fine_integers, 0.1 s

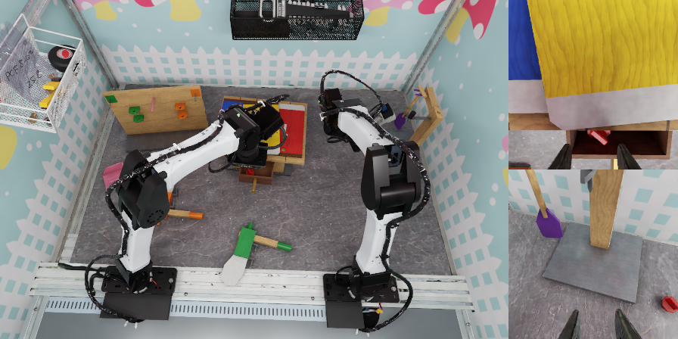R 416 -360 149, 22 -80 -56, -96 -28 1, 29. L 322 13 140, 26 -1 -97, -9 -100 -2, 36. Camera -139 -19 922, 48 2 -87, 4 -100 0
41633,-36041,14878,18853,-14113,9966,2867,32157,1328,14034,-31074,1415,-4150,3590

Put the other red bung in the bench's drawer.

37017,-35275,13636,20062,-15043,8643,2862,31514,1305,16195,-31216,1361,-4355,3542
